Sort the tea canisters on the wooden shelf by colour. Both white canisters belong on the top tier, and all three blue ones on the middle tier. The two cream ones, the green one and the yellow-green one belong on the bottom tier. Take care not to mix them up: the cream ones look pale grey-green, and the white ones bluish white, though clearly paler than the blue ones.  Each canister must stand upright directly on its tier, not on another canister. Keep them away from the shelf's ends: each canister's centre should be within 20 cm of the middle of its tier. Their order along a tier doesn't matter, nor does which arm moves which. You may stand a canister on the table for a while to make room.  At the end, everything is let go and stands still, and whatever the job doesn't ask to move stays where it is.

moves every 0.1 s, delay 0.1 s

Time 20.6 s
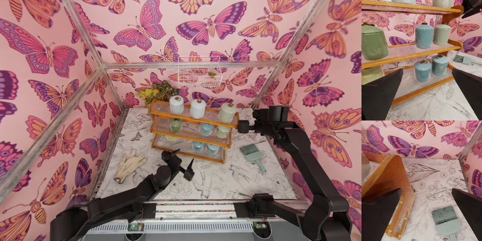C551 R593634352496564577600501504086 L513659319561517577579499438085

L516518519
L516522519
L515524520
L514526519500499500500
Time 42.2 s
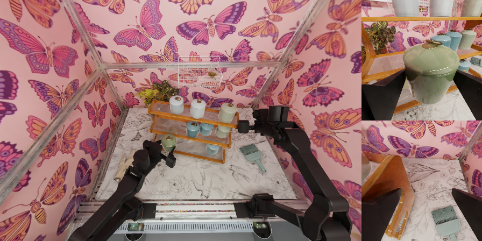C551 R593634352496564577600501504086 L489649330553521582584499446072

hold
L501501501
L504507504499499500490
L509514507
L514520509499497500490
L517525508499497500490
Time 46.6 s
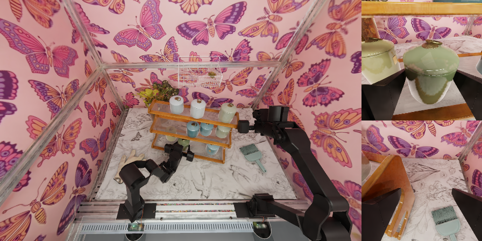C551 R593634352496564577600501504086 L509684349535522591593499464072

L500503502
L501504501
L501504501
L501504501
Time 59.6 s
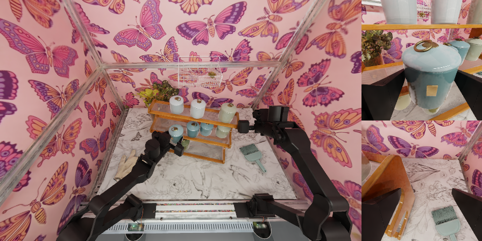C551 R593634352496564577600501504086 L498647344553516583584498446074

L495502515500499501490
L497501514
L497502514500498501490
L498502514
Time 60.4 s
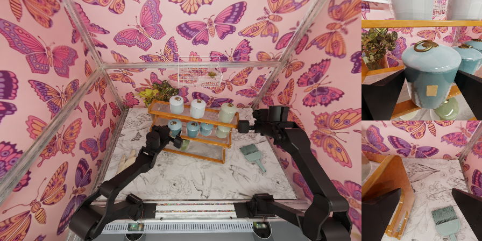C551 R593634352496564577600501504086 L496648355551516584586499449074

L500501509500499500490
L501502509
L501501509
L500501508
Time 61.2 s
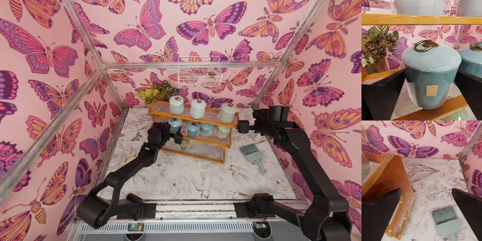C551 R593634352496564577600501504086 L497649361550516585586498449074

L501503504
L501502505
L501501505
L499502505
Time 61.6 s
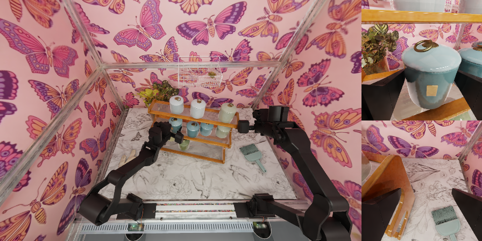C551 R593634352496564577600501504086 L497649362550516585586499450074

L500502504
L500503503
L500505502
L500505501
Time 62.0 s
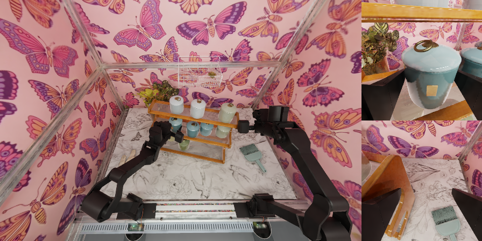C551 R593634352496564577600501504086 L497650364550516585587498450074

L500505501
L501505501
L500506501
L500504500
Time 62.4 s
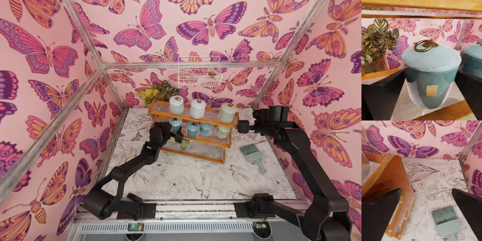C551 R593634352496564577600501504086 L497652364550516585587498450074

hold
L500502500
L500502500
hold
L500501500500500500514
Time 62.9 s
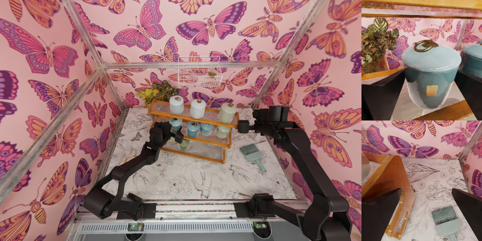C551 R593634352496564577600501504086 L497652364550516585587498450074

L500501500500499500513
L500501500500500500511
hold
hold
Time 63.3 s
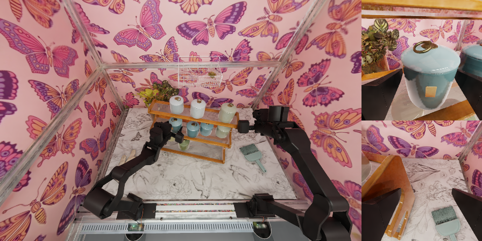C551 R593634352496564577600501504086 L497652364550515586587499450086

hold
hold
L497497495
L494492489
L490488484
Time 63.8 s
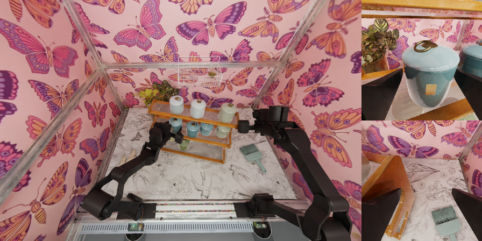C551 R593634352496564577600501504086 L496651363550516585587499450086

L489485481
L485481475
L482476469
L484479472
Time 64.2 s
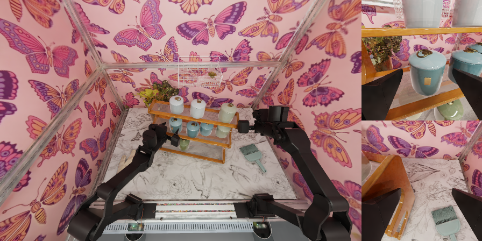C551 R593634352496564577600501504086 L491644354550515585587498450086

L487483477
L493490488
L498496496
hold
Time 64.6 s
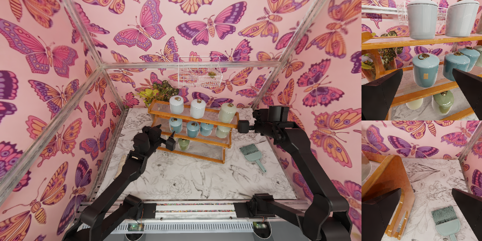C551 R593634352496564577600501504086 L487639347550516585587498450086

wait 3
R499495493
R497491485
R495481474
R493476467
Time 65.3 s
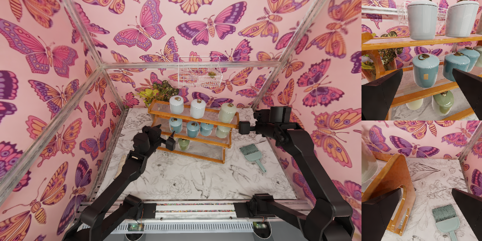C551 R592632348496564577600501505086 L487638347550515585587498450086

R493473463
R493473462
R494479467
R495481473
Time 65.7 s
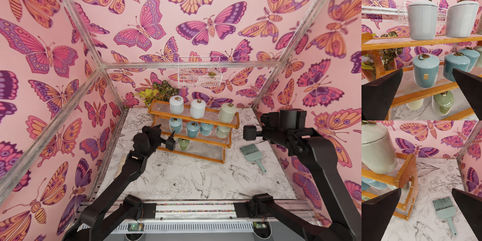C551 R589621334496564577600501505086 L487638347550515585587498450086

R498490486
R500496495
hold
hold
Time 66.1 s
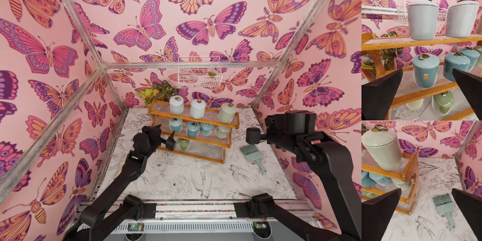C551 R589618329497563577600501504086 L487638347550515585587498450086

hold
R499501501
R497502504502499499500
R494505507504498499500
R492507510506498499500
R489510513508497499500
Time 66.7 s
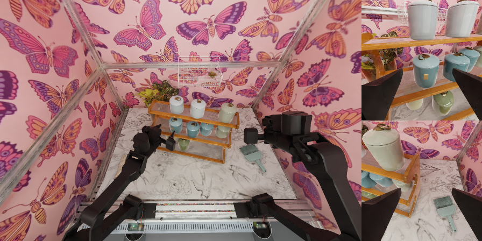C551 R587619330495561579600500506086 L487638347550515585587498450086

R486512513509497499500
R484514513511496500500
R482516511512496500500
R482518509512496500500
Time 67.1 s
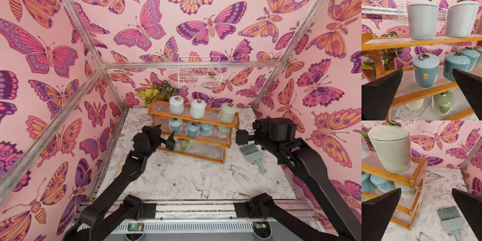C551 R581625336492550586599498511086 L487638347550515585587498450086

R481519506512497501500
R482520504512497502500
R482519500512497503500
R484519498511497503500
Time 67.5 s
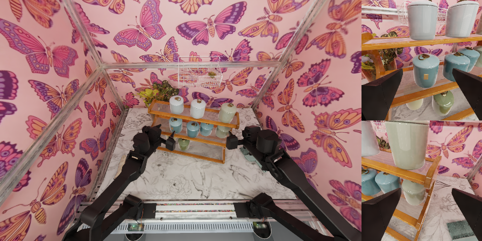C551 R573633338486535593599497516086 L487638347550515585587498450086

R486519495510497503500
R489518494509497503500
R491516493508498503500
R494513494506499503500
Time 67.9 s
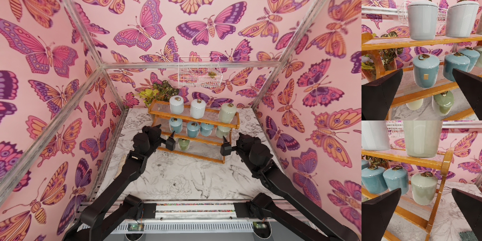C551 R567640336481521596598499520086 L487638347550515585587498450086

R496509495504499502500
R498505497
R499501498
hold
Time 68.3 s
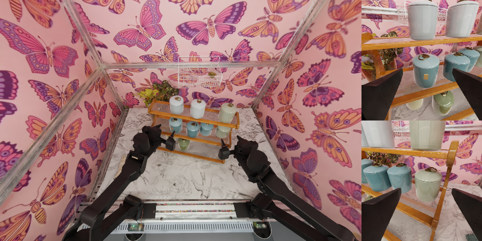C551 R566643334479516596598500521086 L487638347550515585587498450086

hold
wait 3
R500502505501501501500
R500504510501502502500
R500506512501502502500
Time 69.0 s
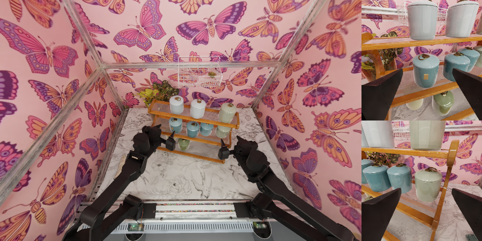C551 R566644335480515597598500520086 L487638347550515585587498450086

R499506512501502501500
R499507512501503500500
R499506512
R500506512500502500500
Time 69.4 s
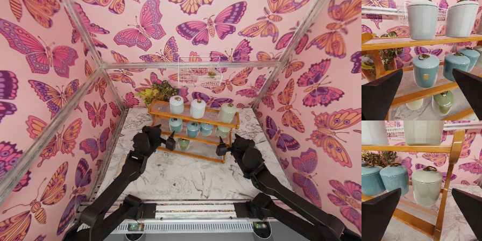C551 R565646340483513598599501517086 L487638347550515585587498450086

R500505513500502500500
R498504513501502500500
R499503513
R499502508
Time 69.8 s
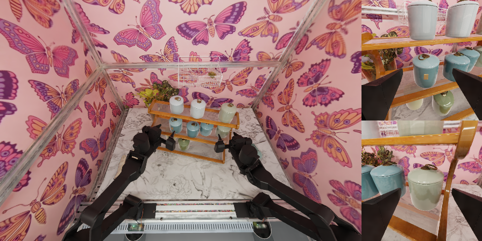C551 R565649345485513598599502514086 L487638347550515585587498450086

R499501508500501500500
R498502509499502500500
R498501508
R499501508
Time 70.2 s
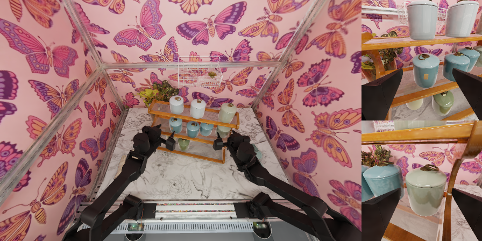C551 R565649348487513598599501513086 L487638347550515585587498450086

R498500508
R498500508500501500500
R499500506
R499500505
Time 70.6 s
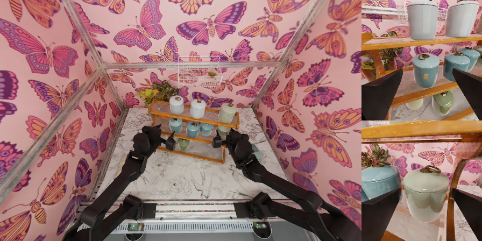C551 R564650351488514598599501512086 L487638347550515585587498450086

R499499505499501500500
R498500506
R498499505
R499500504
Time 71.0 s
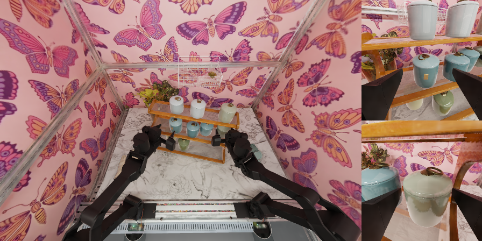C551 R564650353489515598599501510086 L487638347550515585587498450086

R499499502500500500472
R499499501500500500472
R500499501500501500485
R499500501500500500488
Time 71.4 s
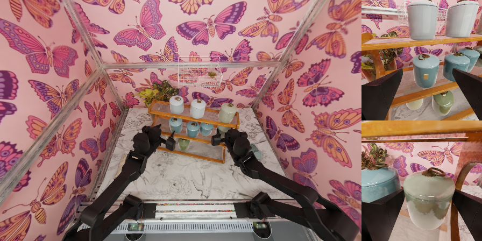C551 R564650354489515598599501510071 L487638347550515585587498450086

R500500501500500500488
R501500500500500500488
R500496500
R500492500501500500490
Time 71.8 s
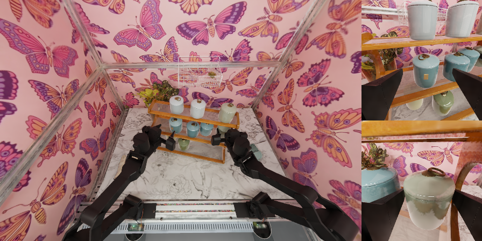C551 R564650354490515598599501510071 L487638347550515585587498450086

R500490500
R500488500
R500493500
R500497500
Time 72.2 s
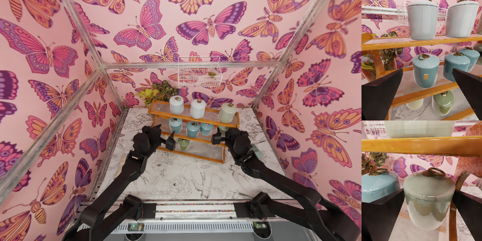C551 R564647354490515598599501510071 L487638347550515585587498450086

hold
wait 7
R498498496500499501490
R494496485500496501490
R489495470500492500490
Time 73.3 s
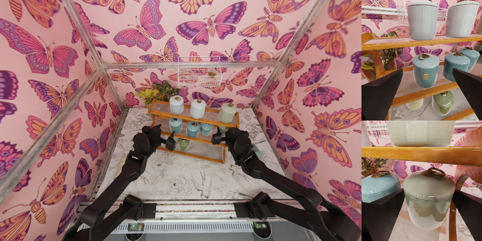C551 R563646353489514598599501511071 L487638347550515585587498450086

R486496458500488499490
R486498451499486499490
R489502449499486500490
R493506452499486500490
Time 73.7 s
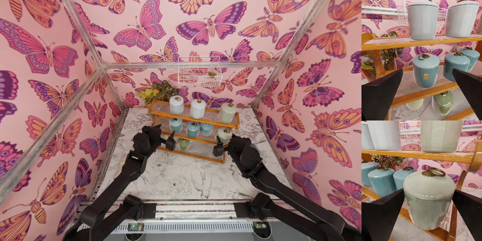C551 R558643336473514595596501527071 L487638347550515585587498450086

R496509459500487499490
R498508468500490500490
R498507481500494500490
R499503493
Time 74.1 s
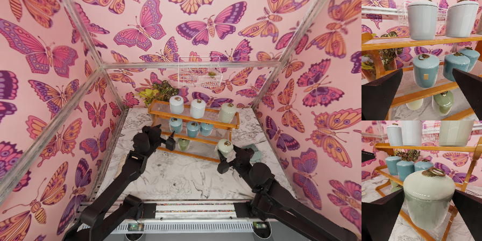C551 R556646320458514590590501543071 L487638347550515585587498450086

hold
hold
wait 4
R498502500
R492507502499498499490
